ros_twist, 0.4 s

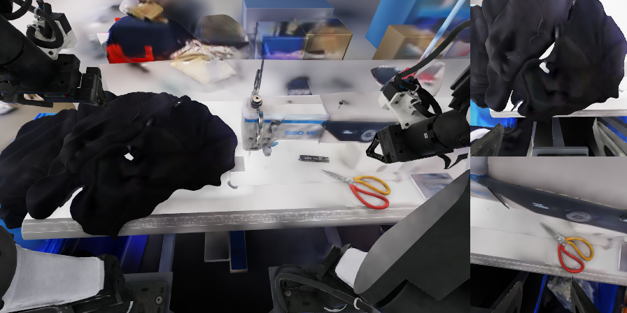R 222 -341 215, 51 4 -86, 15 -99 4, 46. L 278 262 310, 45 1 -89, -1 -100 -1, 92. Camera -80 -9 565, 64 -5 -76, -5 -100 2

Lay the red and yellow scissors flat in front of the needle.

right_twist: {linear: {x: -0.036, y: -0.095, z: -0.225}, angular: {x: -0.09, y: -0.08, z: 0.30}}
right_gripper: {position: 0.026}
left_twist: {linear: {x: 0.000, y: 0.000, z: 0.000}, angular: {x: 0.00, y: 0.00, z: 0.00}}
left_gripper: {position: 0.092}
